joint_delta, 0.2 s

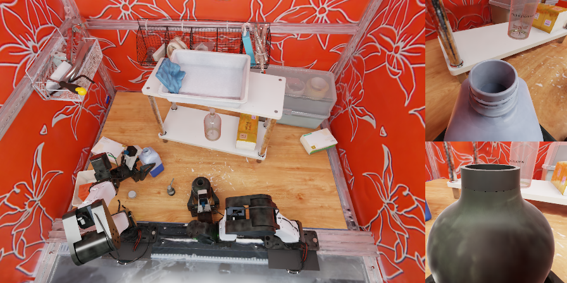R joints 91 124 39 60 80 24, 158 40 50, 98 18 -7, 18 -98 1, 75. L joints 25 62 16 3 61 38, 265 271 103, 70 -63 -33, -66 -75 1, 64. Camera -173 -21 932, 55 3 -84, 5 -100 0

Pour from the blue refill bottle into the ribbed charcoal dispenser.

R500500500500500500458 L498498504496498491460
